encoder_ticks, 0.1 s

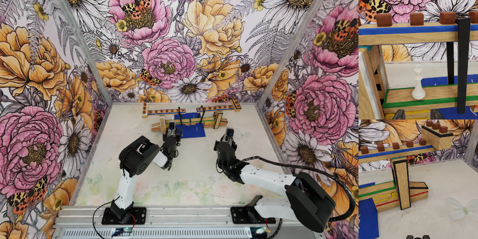R joints 39 74 28 27 53 15, 338 -200 171, 95 -25 -20, -26 -97 1, 9. L joints -37 121 47 73 -37 0, 449 86 112, 100 -2 -3, -2 -100 -1, 24. Camera -124 54 866, 64 -1 -77, -1 -100 1
2496,2889,2366,2352,2646,2224,9,1622,3428,2580,2873,1631,2048,24

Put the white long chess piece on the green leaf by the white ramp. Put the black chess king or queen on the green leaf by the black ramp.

2496,2889,2366,2352,2646,2224,0,1620,3417,2575,2878,1626,2044,24
